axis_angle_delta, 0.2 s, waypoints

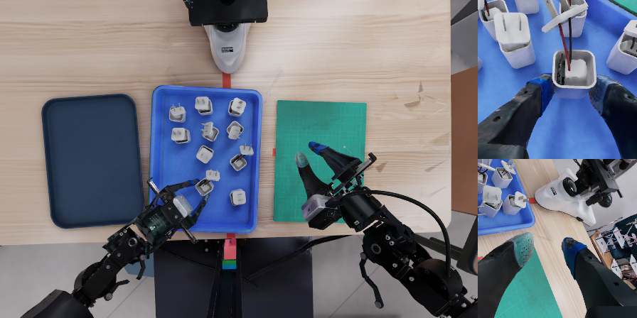R 291 -143 185, 75 56 -35, 62 -43 66, 30. L 217 61 48, 49 -71 -50, -82 -57 1, 31. Camera 298 -14 724, -3 -2 -100, -4 -100 2

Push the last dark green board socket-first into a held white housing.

right position: 0.5 -1.5 -0.7; rotation: 0.27 -0.94 0.21 0.4; gripper: 3.0
left position: -0.3 0.4 -1.8; rotation: 0.85 0.51 0.11 1.0; gripper: 0.0
